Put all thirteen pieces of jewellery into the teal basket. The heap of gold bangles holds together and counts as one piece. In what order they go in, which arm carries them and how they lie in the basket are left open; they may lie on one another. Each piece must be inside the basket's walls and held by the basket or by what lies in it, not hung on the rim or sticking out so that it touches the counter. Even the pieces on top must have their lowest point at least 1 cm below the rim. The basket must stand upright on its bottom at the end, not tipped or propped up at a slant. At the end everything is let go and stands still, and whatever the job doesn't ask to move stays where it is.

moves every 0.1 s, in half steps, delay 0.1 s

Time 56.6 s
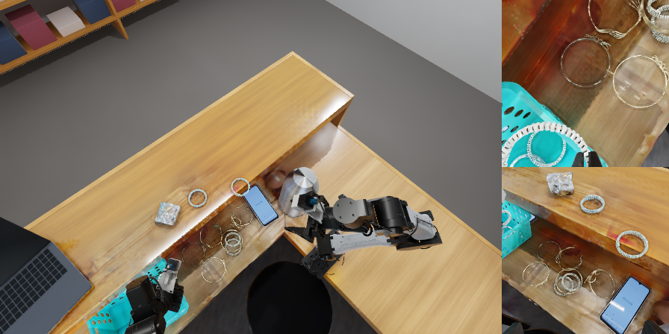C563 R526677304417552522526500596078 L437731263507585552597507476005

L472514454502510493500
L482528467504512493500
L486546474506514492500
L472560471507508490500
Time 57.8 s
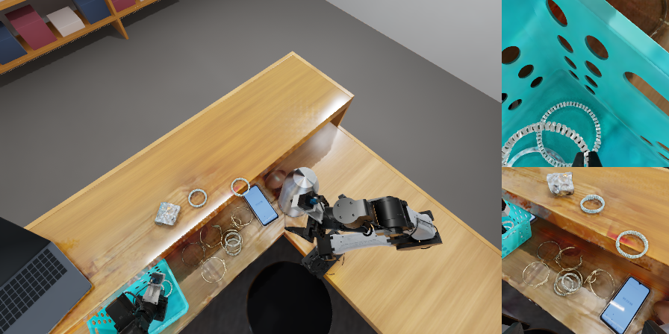C563 R526677304417552522526500596078 L421756257510585552597503477005

L511522517507500490500
L515524513506500489500
L518524510506502489500
L517522509506502489500
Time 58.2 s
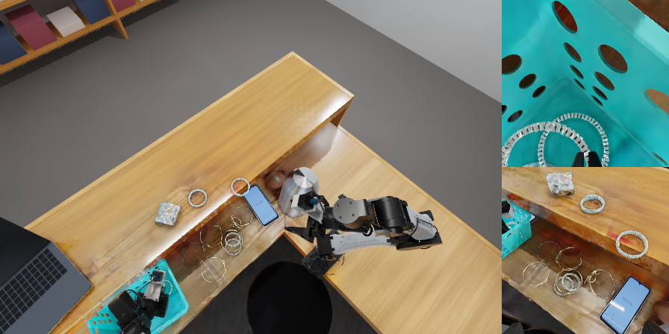C563 R526677304417552522526500596078 L421759260509583554598504478005

L517520509504502487500
L517520509504502487500
L520518506504502487500
L520514503503502489524
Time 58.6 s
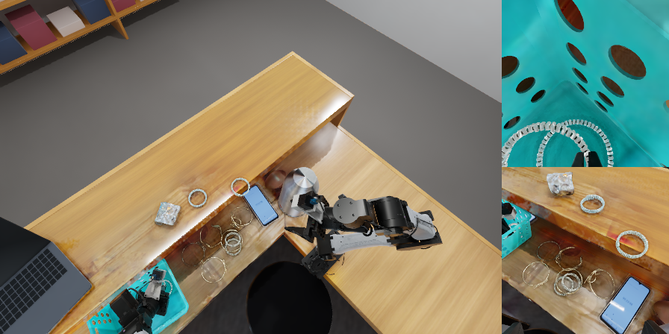C563 R526677304417552522526500596078 L420761261509583555598503479005

L521510502503502489524
L520508500503502489515
L520510497502502487500
L523510495500502489500
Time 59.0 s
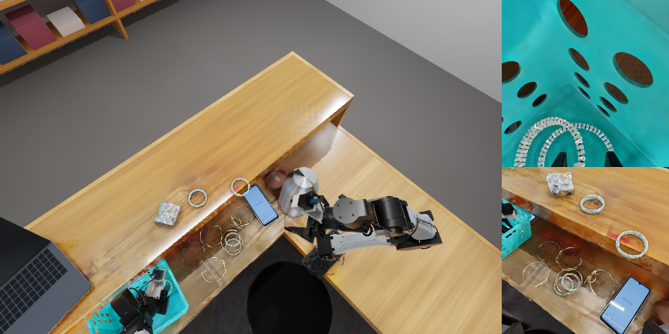C563 R526677304417552522526500596078 L420761262509582556598504479028

L520510495500502489500
L513506496500502492500
L507502499
hold
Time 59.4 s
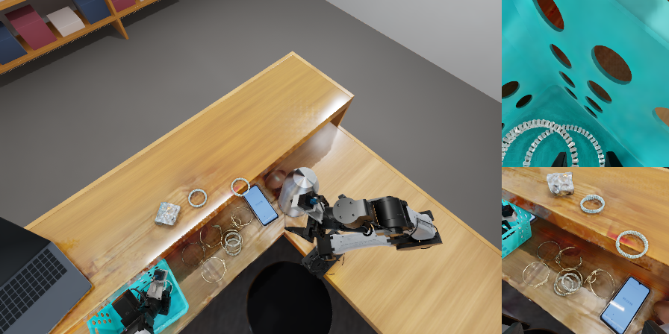C563 R526677304417552522526500596078 L423763261513581557598500478028

hold
hold
hold
L500484492497502503500
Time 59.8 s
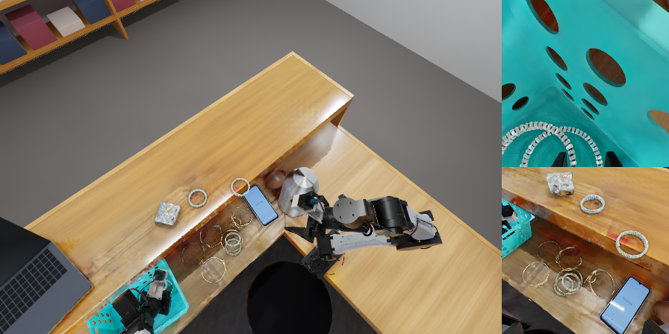C563 R526677304417552522526500596078 L423763262514581557597499478028

L502466484496506507500
L502442479496510510500
L493418479496512515500
L492398472494514517500
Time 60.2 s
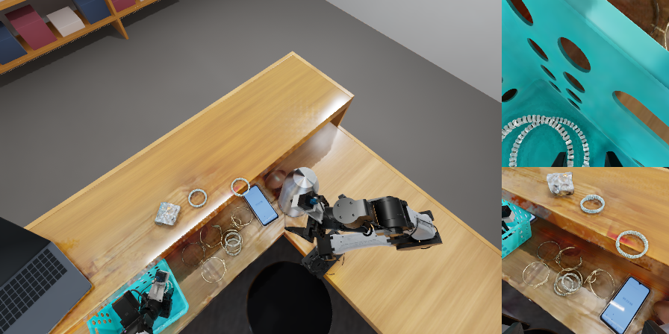C563 R526677304417552522526500596078 L425759259516582554597497475028

L495396457490514518500
L519392454483516517500
L542392454477516514500
L564420471474514511500
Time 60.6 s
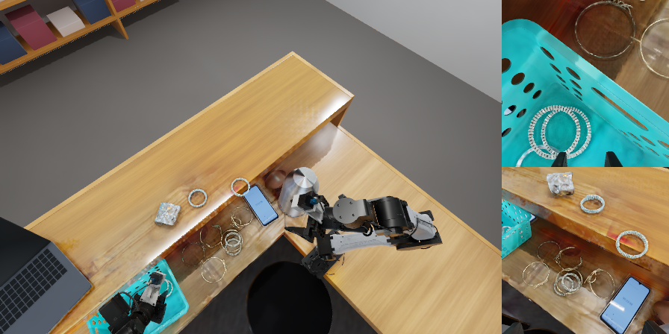C563 R526677304417552522526500596078 L425742257514584553595504469028

L579450484473512510500
L581476491473506507500
L571492501477498508505
L561496511483494511505
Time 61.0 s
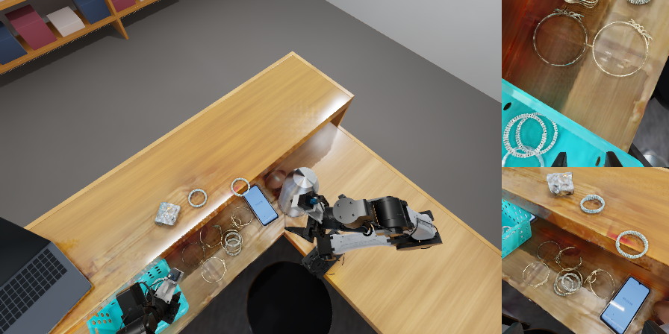C563 R526677304417552522526500596078 L440734257519589541590501457029

L559504518487492513500
L555514522487490513500
L551524526490490513500
L545534532490490513500
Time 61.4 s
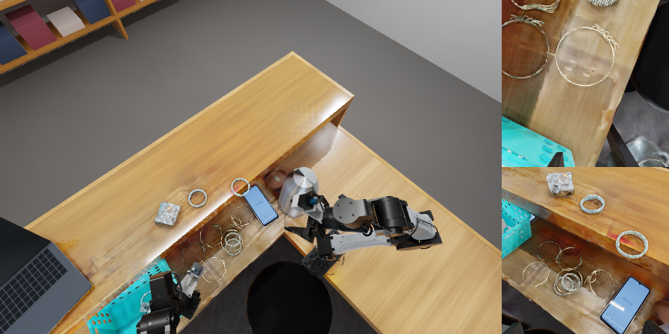C563 R526677304417552522526500596078 L454736258519593532588499452032

L543540536493490513500
L539546534493490513500
L532544530494490511500
L522536529498492510500
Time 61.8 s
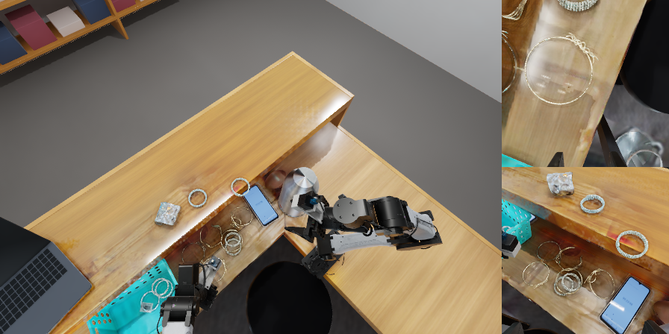C563 R526677304417552522526500596078 L465743262517596524587497451032

L512530527501492510500
L505526523501494510500
L501524521503494509500
L498522518503496509500
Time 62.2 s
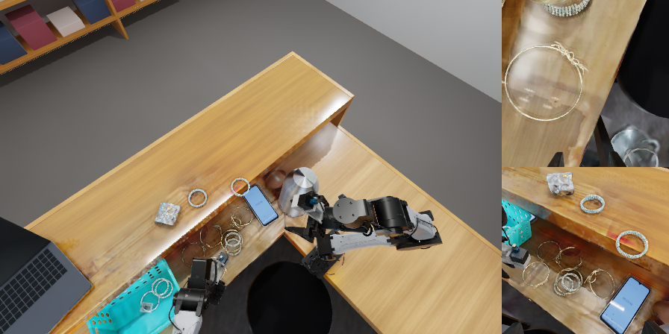C563 R526677304417552522526500596078 L470749264516597521588496452032

L497520517503496509500
L497518517503498509500
L496518515503498509500
L497516514503498509500
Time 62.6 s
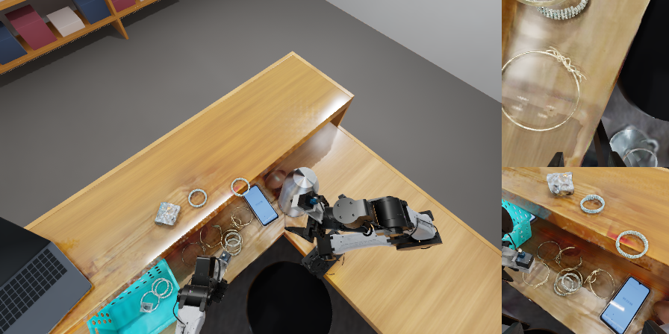C563 R526677304417552522526500596078 L471752265516597520588496452032

L496514513503498509500
L494510511503498509500
L490506510503496509500
L489504508503496509500
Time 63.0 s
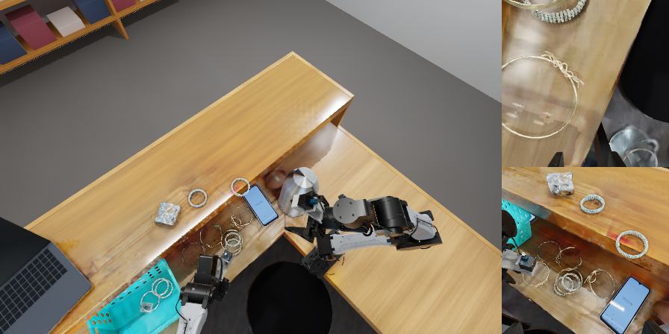C563 R526677304417552522526500596078 L472753266516597519588495452032

L487502507503496509500
L487502507503498509500
L489502508503498509500
L490502507504498507500
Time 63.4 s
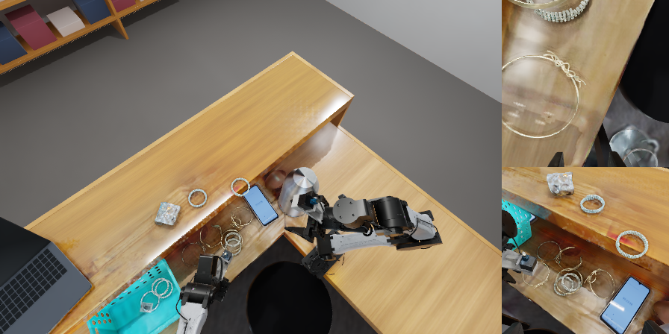C563 R526677304417552522526500596078 L472753266514597519588496453032

L494502506503498506500
L497500503
hold
hold
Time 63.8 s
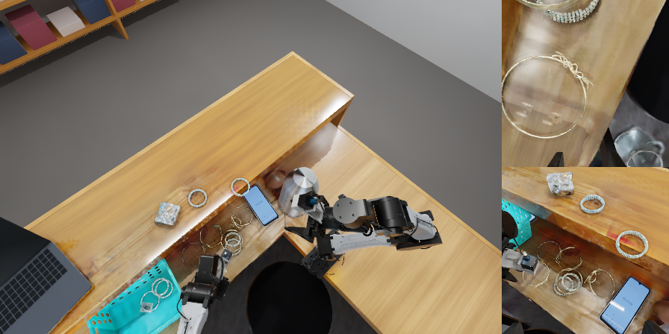C563 R526677304417552522526500596078 L471754267511597521588500453032

hold
hold
L503522503500510500500
L504542507500520500500
L507566513500526500500
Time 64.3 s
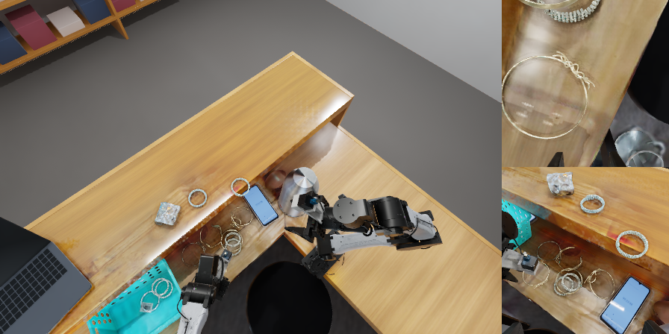C563 R526677304417552522526500596078 L470755267511597521588500453032

L510576519501528499500
L512564521504522496500
L515550524507516493500
L515530524509510494500
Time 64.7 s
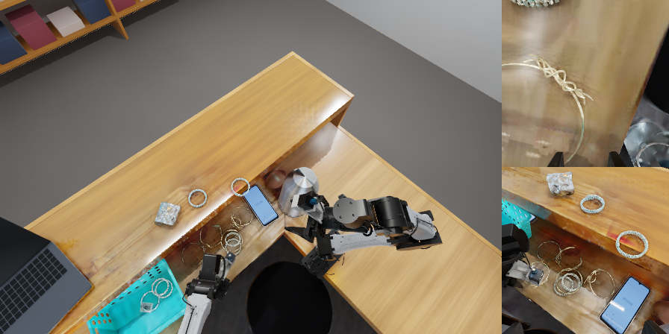C563 R526677304417552522526500596078 L471767267511598516583500444032

L514520520507508493500
L511512514506506494500
L510510510503506494500
L508506506501506496495
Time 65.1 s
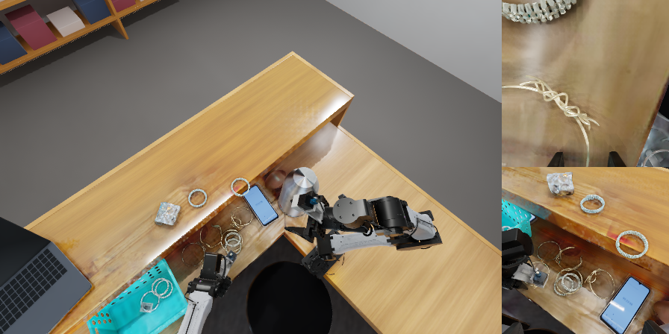C563 R526677304417552522526500596078 L471771270512597519582501443032

L507506502499506496495
L507506499499506496490
L506506500497504497490
L506506497497504497490
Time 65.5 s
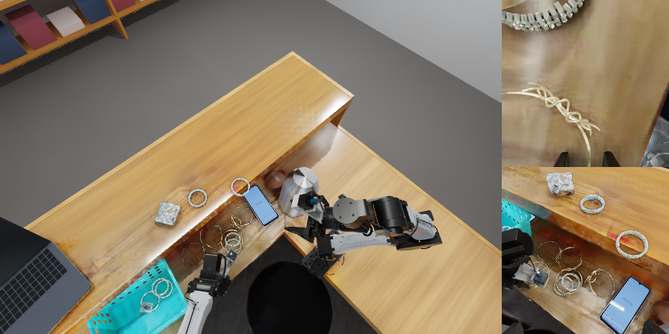C563 R526677304417552522526500596078 L472771271513597521582501443023

L504506496497504497490
L504506496497504497491
L504506493496502499493
L503506492496502499495
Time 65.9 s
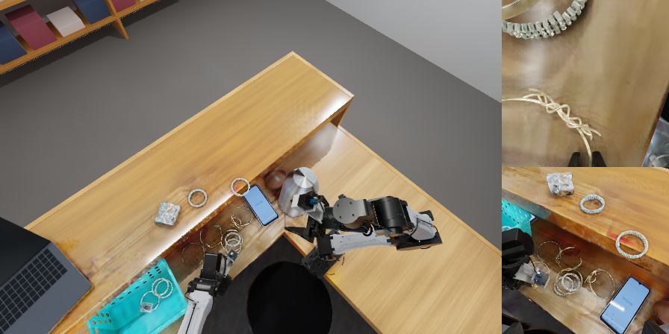C563 R526677304417552522526500596078 L472771271514597521581501442008

L503506492496500499495
L500506492
L500506492
L500506492
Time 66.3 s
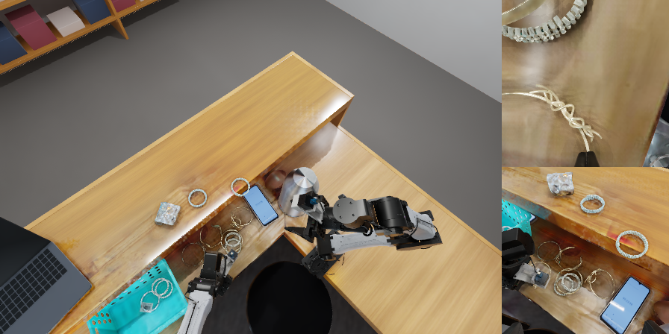C563 R526677304417552522526500596078 L472771272514597522581501441002

L502506493
L502486493496500499505
L502466493
L502442493
L500418500
L498422510
L498434516511498500500
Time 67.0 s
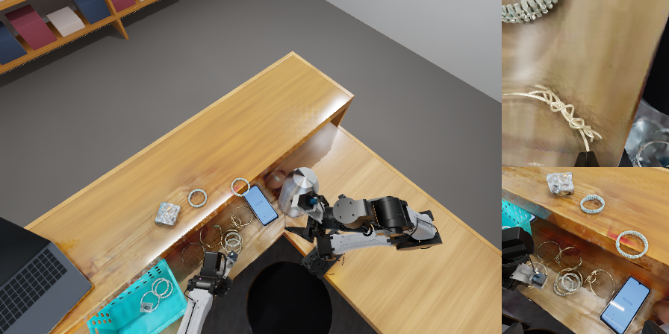C563 R526677304417552522526500596078 L473768268515598514581496441003

L498452516513500502500
L497462514511500500500
L497460520513498502500
L498460524516498502500
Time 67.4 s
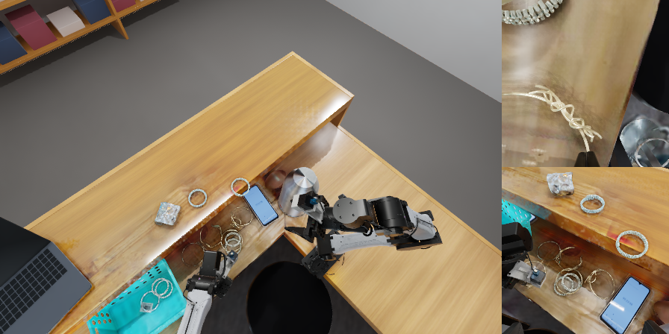C563 R526677304417552522526500596078 L473765268515598513581495441003

L500464523516500502500
L497474520513498502500
L496490510506498503500
L494500506
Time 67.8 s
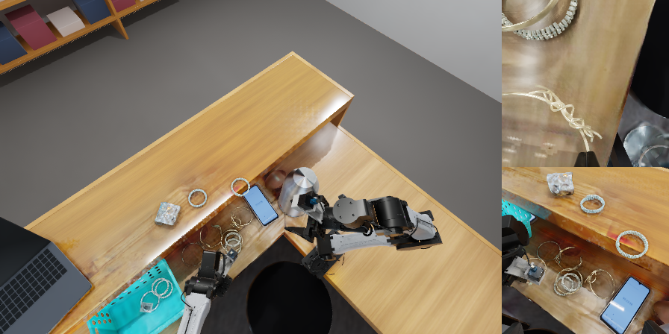C563 R526677304417552522526500596078 L473760270516597519581498441003

L496502504
L497502503
hold
hold
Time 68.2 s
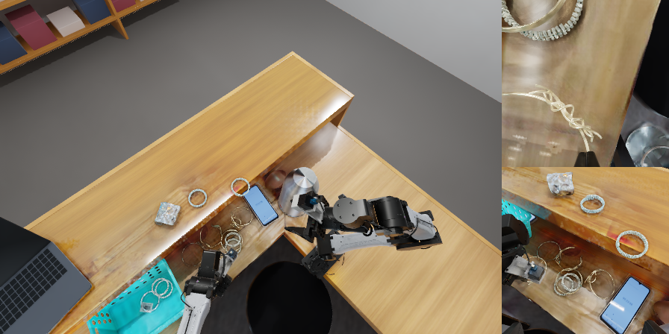C563 R526677304417552522526500596078 L472760270514597519581500441003

hold
hold
L490462496500494500500
L479422490501488501500
L456386478503482503500
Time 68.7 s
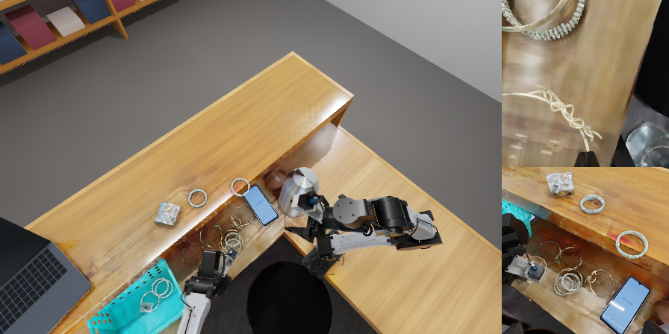C563 R526677304417552522526500596078 L472758270514597519581500442003

L437368464506478503500
L410388439501474501500
L396416422496474501500
L402458417492478497500
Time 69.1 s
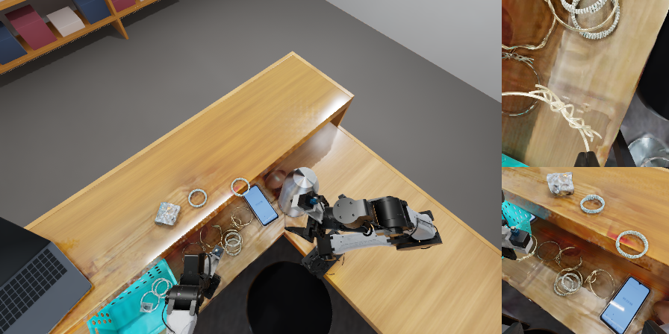C563 R526677304417552522526500596078 L462737269510595529588505453003

L416484422492486494500
L432496433496492490500
L460506447496500490500
L463516450497500489500
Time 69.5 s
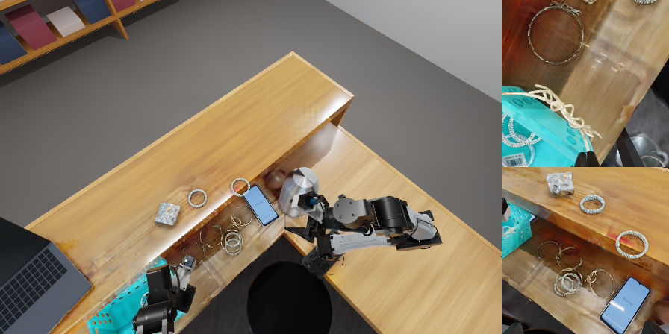C563 R526677304417552522526500596078 L445732259506595531594505467003

L460522450499500487500
L444526445500494483500
L461520457500498486500
L474536470502500484500
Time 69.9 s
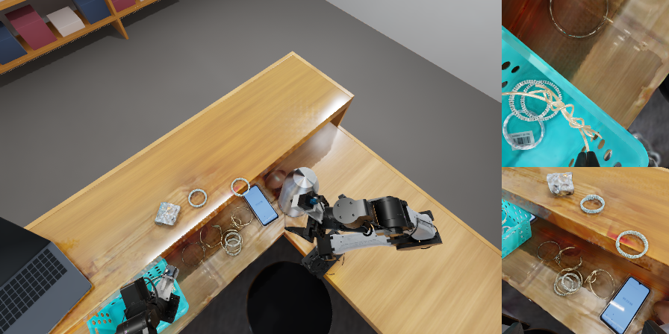C563 R526677304417552522526500596078 L434733252506595531597502475003

L479556478503500483500
L471576478503496480500
L479560490504498485500
L493560507506500486500
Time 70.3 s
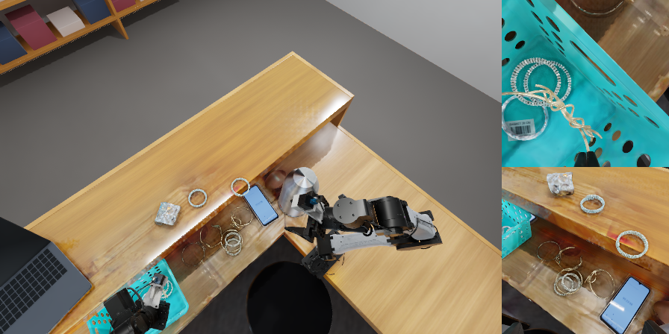C563 R526677304417552522526500596078 L427741247510595530598496481003

L504560518507500487500
L507566518504496485500
L507564516503494486500
L505544514504494487500
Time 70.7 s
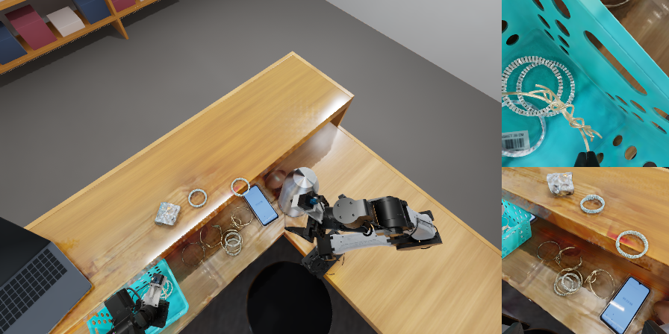C563 R526677304417552522526500596078 L426750249513594531598492482003

L508536511504494490500
L511532511503496489500
L514534506502496487500
L517534503500496486500
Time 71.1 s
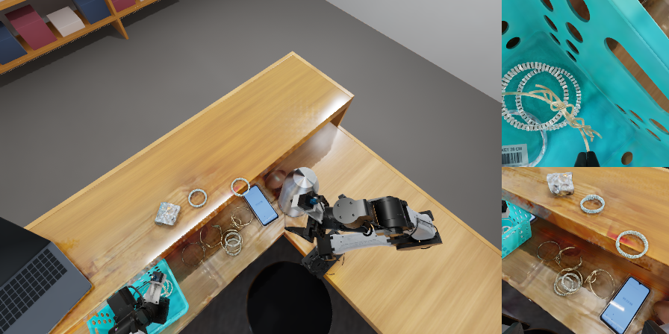C563 R526677304417552522526500596078 L425754251513594532598492485003

L518532502500496486500
L520526500502498487500
L520526500500498489500
L520526500500498489500
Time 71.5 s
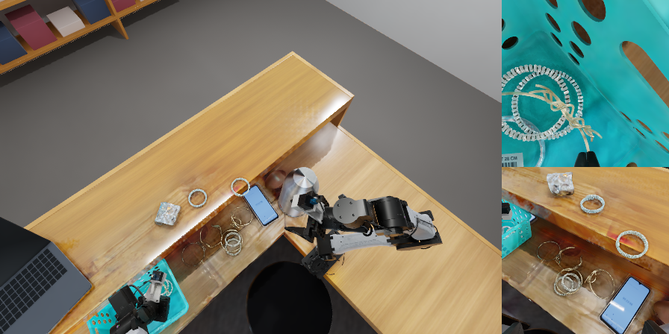C563 R526677304417552522526500596078 L424757252514593533599490487003

L520526500499498487500
L521524499499498487524
L521518496500500489524
L523516495500500489516
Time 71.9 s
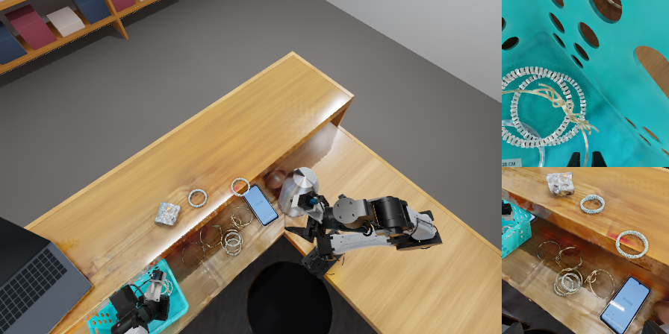C563 R526677304417552522526500596078 L424758252514593533599489488018

L523514495500500489500
L523514495500502489500
L520512495499502490500
L513508496499502493500
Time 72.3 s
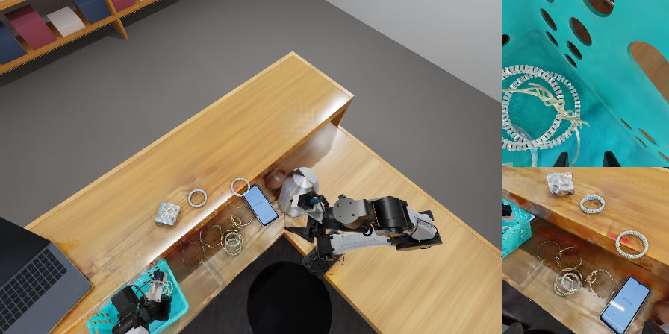C563 R526677304417552522526500596078 L426759252516593533598487488026

L507504499
L503502497
hold
hold
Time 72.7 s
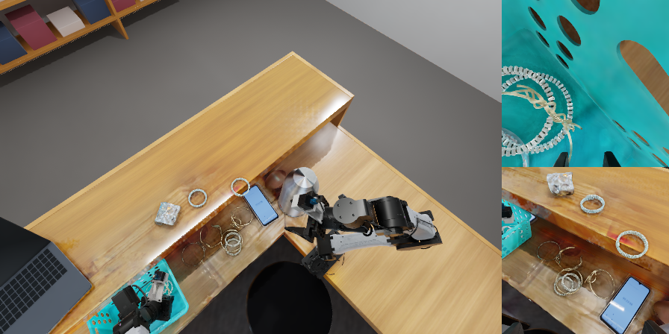C563 R526677304417552522526500596078 L427760252519592533598485488026

hold
L497472494504500504500
L493442490510502510500
L492402489517500514500
L490370490522500520500
L504358518527492519500
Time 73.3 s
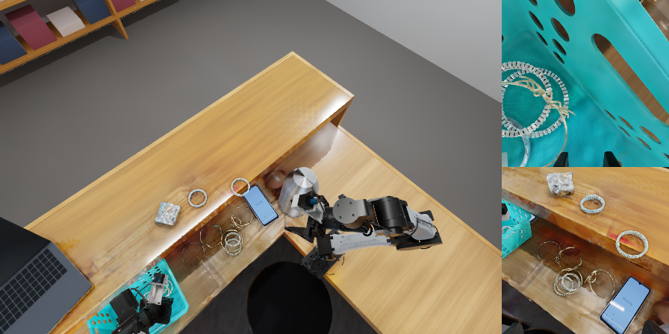C563 R526677304417552522526500596078 L427753251516592537598488487026

L525364540525486514500
L549382564523480509508
L554396581520472506508
L548402590518462507523
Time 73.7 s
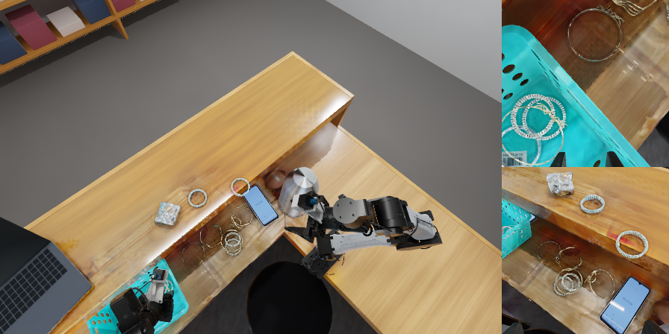C563 R526677304417552522526500596078 L434734258510587549599496487031

L538402597521456507519
L528400606524452510528
L524404613525450509519
L514414606525452509528
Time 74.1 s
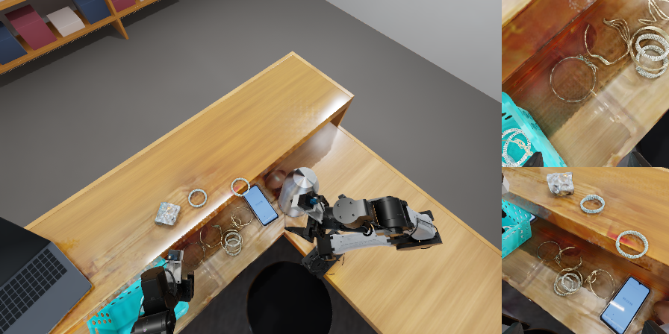C563 R526677304417552522526500596078 L447722272504584554600498496064

L506422598525454509519
L499426591525458509510
L489438566523466509500
L492440569524470510500
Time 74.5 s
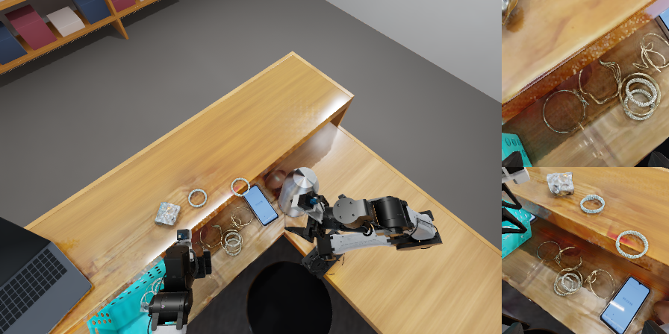C563 R526677304417552522526500596078 L453715286495581559600499510087

L493440573524470510500
L503434592525470509500
L498442575524476507500
L492444575524474507500
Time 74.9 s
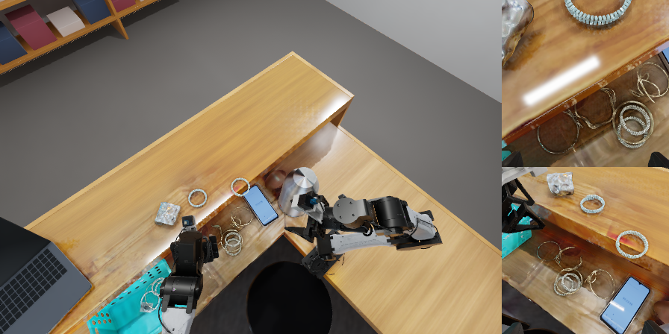C563 R526677304417552522526500596078 L457711296489578562598500518087

L490446573524474507500
L493442582525474509500
L496450573523476509500
L486460561521476507500
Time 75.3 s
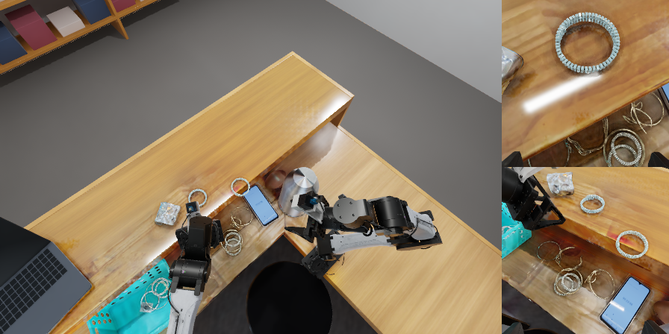C563 R526677304417552522526500596078 L459708306483575564597501525087

L478464552521478507500
L477468545518480507500
L477466542518482507500
L480464539520484506500
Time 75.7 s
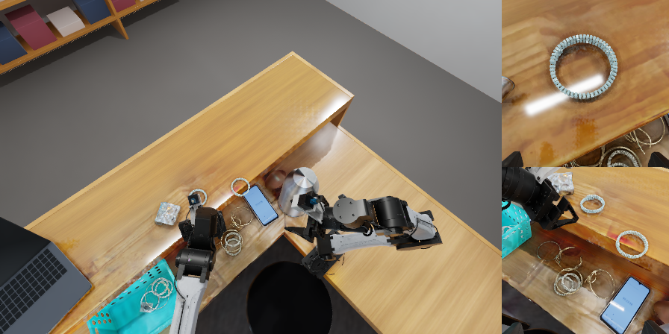C563 R526677304417552522526500596078 L459709312479573565595501530087

L481464535520486506500
L483464534520486506500
L483464537520488506500
L484464535518488507500
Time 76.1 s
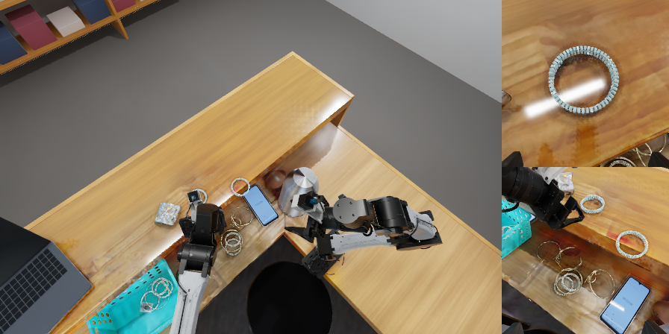C563 R526677304417552522526500596078 L458710315477572565595501532087

L484462529517488506500
L484460524517488506500
L484460518517490506500
L484462515515490504500
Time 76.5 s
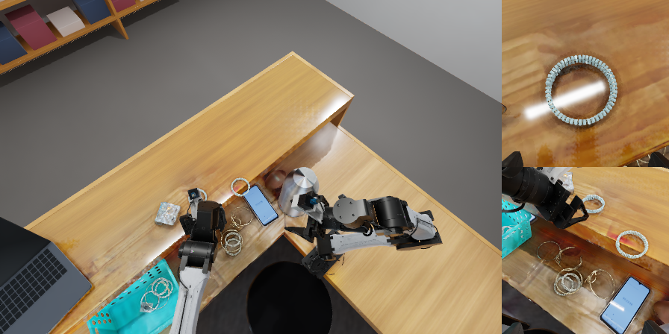C563 R526677304417552522526500596078 L458710317476571566594501533087

L486464517515490504500
L484464515514490506500
L488468514514492506500
L490478510510494504500
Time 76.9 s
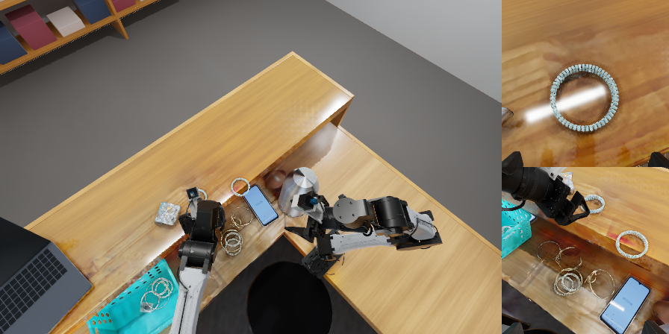C563 R526677304417552522526500596078 L457707319473568568593501536087

L496492504
hold
hold
hold
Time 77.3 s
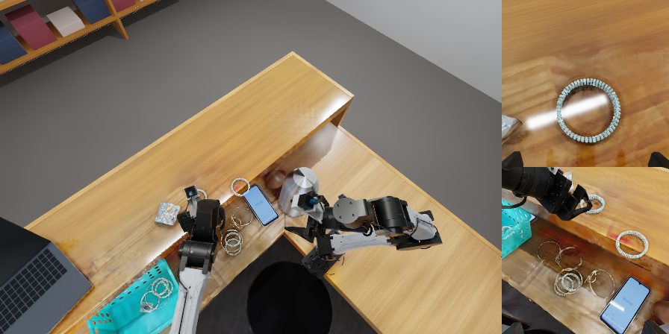C563 R526677304417552522526500596078 L456705320471565570593501538087

hold
L496516518494502497500
L488530537490502496500
L484546552489502494500
L478564549486502494500
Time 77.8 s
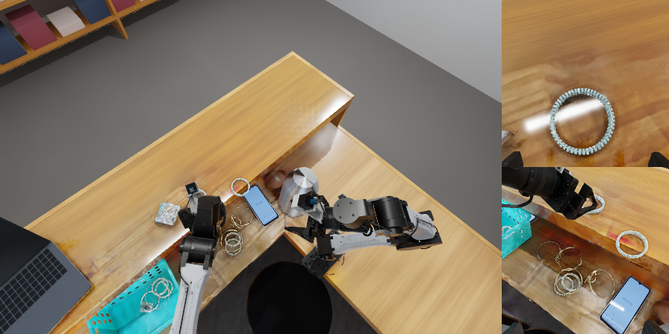C563 R526677304417552522526500596078 L456705324471565570593500538087

L478562535486502497500
L484548527492504497500
L491528520494506497500
L491516517497506497500
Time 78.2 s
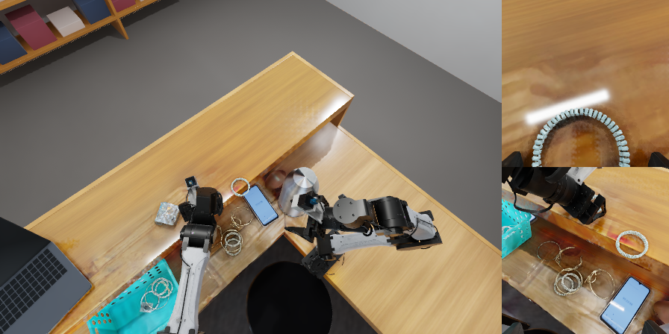C563 R526677304417552522526500596078 L453715330471569566592501539087

L493508513499506499495
L494508508499504499495
L496506504499504499490
L496506504499504499490
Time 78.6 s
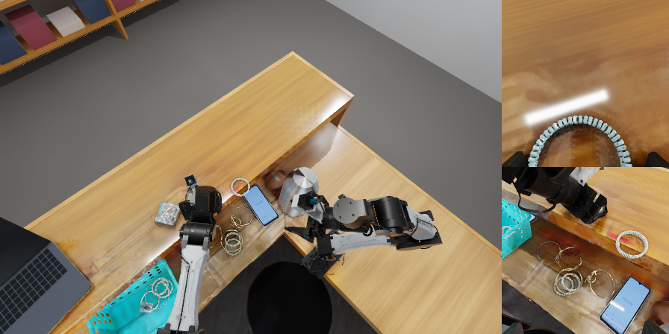C563 R526677304417552522526500596078 L453715331471569566592501539081

L496508504499504499490
L496508504497504500490
L496508501497504500490
L499508501497504500490
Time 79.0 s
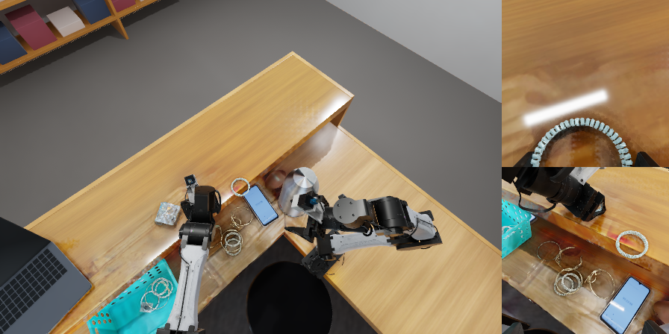C563 R526677304417552522526500596078 L453715332472569567592501538067

L500504500499502499490
L503506500499502499490
L501506499499500499490
L501504499497500500495
